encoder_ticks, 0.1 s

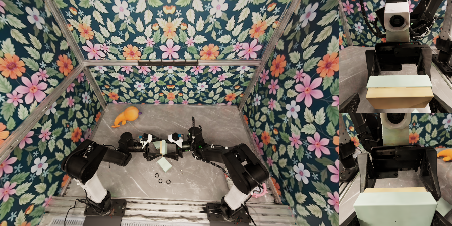R joints 29 98 41 32 -61 -18, 262 7 150, -4 98 -20, 100 3 -7, 81. L joints -21 101 29 66 66 4, 268 39 157, 6 -100 -5, -100 -6 2, 92. Camera -103 -46 853, 67 5 -74, 4 -100 -3
2377,3161,2516,2407,1353,1839,81,1808,3193,2373,2801,2797,2096,92

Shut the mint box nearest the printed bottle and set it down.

2346,3138,2515,2361,1334,1799,79,1826,3130,2379,2725,2831,2105,92
